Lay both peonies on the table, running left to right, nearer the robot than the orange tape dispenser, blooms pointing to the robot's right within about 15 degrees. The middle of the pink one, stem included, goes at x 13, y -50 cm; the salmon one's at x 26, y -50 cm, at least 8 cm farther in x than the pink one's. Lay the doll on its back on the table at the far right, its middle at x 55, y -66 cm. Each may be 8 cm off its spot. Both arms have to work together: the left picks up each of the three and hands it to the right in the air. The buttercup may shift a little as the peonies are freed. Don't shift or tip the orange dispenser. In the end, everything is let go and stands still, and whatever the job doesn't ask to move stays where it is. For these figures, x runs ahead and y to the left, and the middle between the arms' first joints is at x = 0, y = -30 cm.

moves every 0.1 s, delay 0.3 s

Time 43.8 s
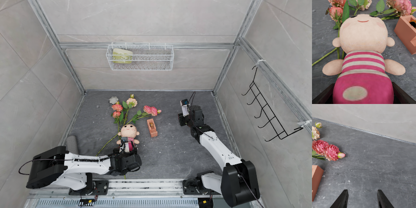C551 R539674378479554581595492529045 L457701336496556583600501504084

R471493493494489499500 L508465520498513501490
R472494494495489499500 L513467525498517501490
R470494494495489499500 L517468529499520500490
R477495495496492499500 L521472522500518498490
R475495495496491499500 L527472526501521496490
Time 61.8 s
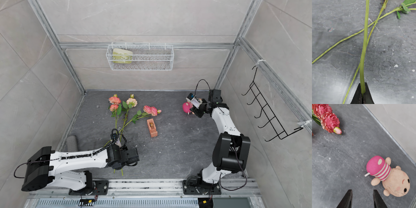C551 R558675390462571559563473573033 L447695328479577560595500532003

R469483481504484493500 L527483523500529501500
R470485481504485493500 L531483524501531501500
R471487480504485493500 L534482524501531499500
R471489481503485493500 L536486524502532498500
R471491481503485492500 L537488525502532497500
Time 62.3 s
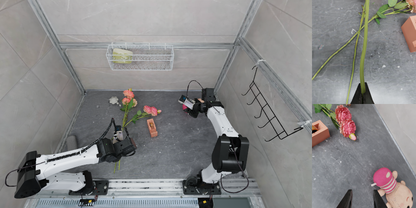C551 R545673386455572553545468583033 L452687335494578562600502508003

R472492481503486492500 L538491525503532496500
R473493481504486491500 L540492526503533495500
R474494481504486491500 L542494526503533495500
R475493482504486491500 L543494527503533495500
R475494482504486491500 L543492527504533494500
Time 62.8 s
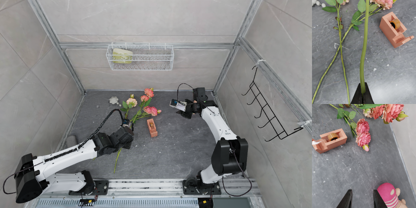C551 R532671380449573545525462589033 L459685343513580559597503474003

R475495482504486491500 L543490527504533493500
R475497482504486491500 L543489526504533493500
R475498482503487491500 L542489526505533493500
R477499484503488491500 L540490524505532492500
R481500486502489492500 L536491521505529492500
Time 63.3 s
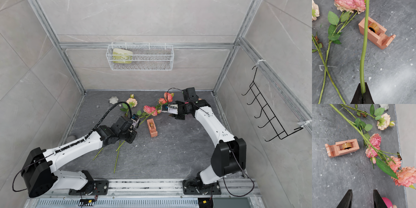C551 R519669375446575538503457590033 L468686351531582548582502443003

R486503489501491492500 L533491517504525492500
R493506493500495493500 L527490512505519493500
R495507493500496494500 L524490511504516493500
R495506493500496494500 L521492510504514493500
R494505493499496495500 L519493512503512494500
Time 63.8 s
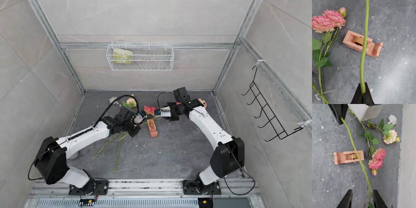C551 R509667370445577533486453587033 L476686359546581536562500422003

R494505494499496495500 L518496511502512494500
R495505494499497495500 L518496510502511495500
R495505494500497495500 L517496509502511495500
R496504494500497495500 L516496508501510495500
R498504496500498495500 L513496506501508494500
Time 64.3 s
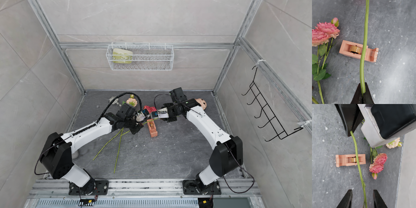C551 R506667368445578530479453586033 L480685361551580531551501414003

R501504498499499496500 L511496505501506494500
R502505498499500496500 L510497503501505495500
R503505498499500496500 L510497504501504495500
R503504498499500496500 L510497504501503495500
R502504498499500497500 L511497505501503495500
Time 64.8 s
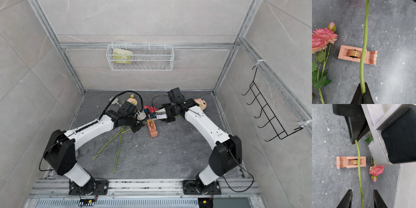C551 R504667367445579529476452584033 L482685363553580528545500411003

R501502498 L510496505502502495500
R501502499 L508495505502502496500
L505495504502501497500
L503497503
hold
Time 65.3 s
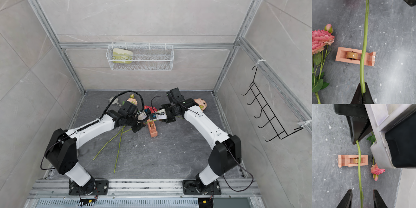C551 R504668367448581528474454585033 L483685363556579526543499410003

hold
hold
hold
R497514503
R495529507500499500500
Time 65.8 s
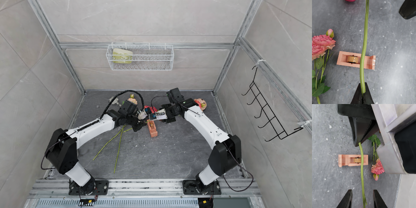C551 R505668366448581528474454585033 L484684364558577526542499409003

R495529507
R494529507
R492522508501498502500
R492519507502498502500
R492519506
R493515504501499502485
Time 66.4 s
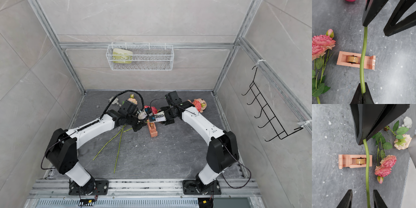C551 R504677368449582527473455585033 L484684364558577526542499409003

R495511502501499502485
R496506501501499501480
R498505499500499501487
R499504496499499500495
R500503494
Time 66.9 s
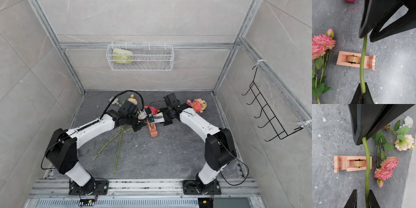C551 R502682371448581528473453584015 L484684363558577526542499409003

R501502494
R501501494
R501501494 L499499501501499500526
R501501494 L499499501501499500526
R501500495 L499500500501499500515
R500499496 L499500499
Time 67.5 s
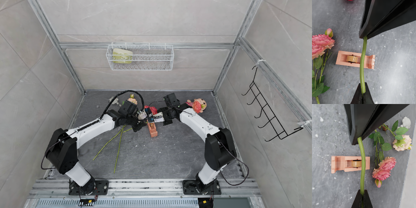C551 R502682371448580529473452584004 L484684363558577526542499409009

R499499497 L499501498
R499498498 L499501497
R499498498 L489491494
R500498499 L479481491
R508503492500502501500 L465480495500499502495
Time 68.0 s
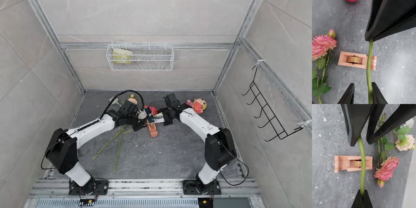C551 R502682370448581527472454584004 L484684364558577528543500410029

R515508486500504500500 L457485500500499504495
R520512483499506499500 L460493504500499505500
R529519477497509496500 L460508516502496508500
R534525474496511495500 L462519525503495510500
R534521481500513496500 L474524521502498509500
R532520487503515497500 L480533521501499509500
